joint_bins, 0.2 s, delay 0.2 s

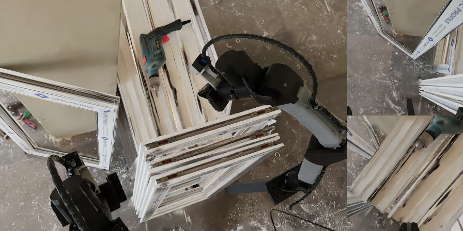R joints 36 119 135 -78 -1 8, 387 -29 866, 37 28 -89, 48 -87 -8, 5. L joints 12 76 98 -83 6 10, 276 350 921, 50 -1 -86, 0 -100 1, 93. Camera 225 317 1612, 17 -30 -94, -43 -88 21

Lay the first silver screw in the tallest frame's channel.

134 122 132 121 122 105 6 128 128 128 128 128 128 255
